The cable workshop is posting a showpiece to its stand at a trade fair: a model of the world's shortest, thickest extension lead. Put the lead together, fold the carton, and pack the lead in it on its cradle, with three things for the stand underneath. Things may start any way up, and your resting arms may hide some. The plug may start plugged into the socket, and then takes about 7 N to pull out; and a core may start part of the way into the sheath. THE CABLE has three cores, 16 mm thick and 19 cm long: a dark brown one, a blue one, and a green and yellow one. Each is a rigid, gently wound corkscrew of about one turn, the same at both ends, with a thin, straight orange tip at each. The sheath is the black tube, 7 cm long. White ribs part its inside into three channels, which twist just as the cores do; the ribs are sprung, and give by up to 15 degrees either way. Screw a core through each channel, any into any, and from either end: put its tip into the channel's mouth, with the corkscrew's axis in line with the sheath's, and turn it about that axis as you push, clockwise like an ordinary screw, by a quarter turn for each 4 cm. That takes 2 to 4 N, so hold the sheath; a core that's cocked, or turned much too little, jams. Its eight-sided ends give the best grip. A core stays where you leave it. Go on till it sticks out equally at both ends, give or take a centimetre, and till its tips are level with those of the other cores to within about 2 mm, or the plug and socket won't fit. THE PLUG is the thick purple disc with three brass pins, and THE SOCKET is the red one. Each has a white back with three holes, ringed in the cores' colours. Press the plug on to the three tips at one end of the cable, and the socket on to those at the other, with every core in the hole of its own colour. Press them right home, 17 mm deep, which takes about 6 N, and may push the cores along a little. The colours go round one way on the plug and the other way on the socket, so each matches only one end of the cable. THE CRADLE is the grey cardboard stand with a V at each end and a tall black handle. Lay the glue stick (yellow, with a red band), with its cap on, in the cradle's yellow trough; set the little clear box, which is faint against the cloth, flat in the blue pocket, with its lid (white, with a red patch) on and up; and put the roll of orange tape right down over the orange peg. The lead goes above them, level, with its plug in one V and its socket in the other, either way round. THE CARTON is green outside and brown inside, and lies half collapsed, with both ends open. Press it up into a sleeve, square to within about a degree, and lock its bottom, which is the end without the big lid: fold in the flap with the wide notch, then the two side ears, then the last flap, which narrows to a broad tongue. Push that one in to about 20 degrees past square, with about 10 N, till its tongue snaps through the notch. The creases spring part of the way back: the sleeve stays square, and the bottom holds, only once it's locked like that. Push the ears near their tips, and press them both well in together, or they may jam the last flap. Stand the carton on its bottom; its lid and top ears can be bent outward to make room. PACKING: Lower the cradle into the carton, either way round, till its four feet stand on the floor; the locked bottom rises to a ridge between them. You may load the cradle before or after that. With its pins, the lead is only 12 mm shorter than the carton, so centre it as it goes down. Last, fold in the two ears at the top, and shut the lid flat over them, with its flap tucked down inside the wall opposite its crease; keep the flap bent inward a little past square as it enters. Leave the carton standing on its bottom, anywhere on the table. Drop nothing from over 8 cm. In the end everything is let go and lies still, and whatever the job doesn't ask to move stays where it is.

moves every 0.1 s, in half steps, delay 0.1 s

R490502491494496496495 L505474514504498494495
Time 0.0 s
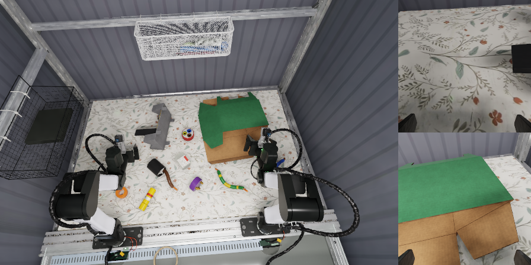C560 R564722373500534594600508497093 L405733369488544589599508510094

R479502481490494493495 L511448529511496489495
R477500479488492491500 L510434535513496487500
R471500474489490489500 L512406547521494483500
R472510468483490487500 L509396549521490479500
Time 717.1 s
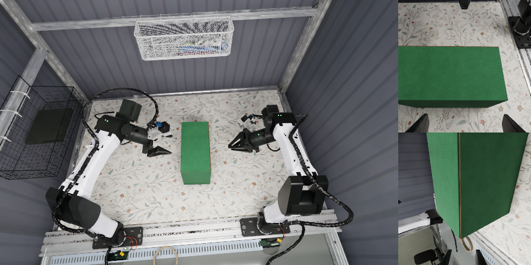C560 R527688341419559498559581502022 L471679341580561500500500400070

done
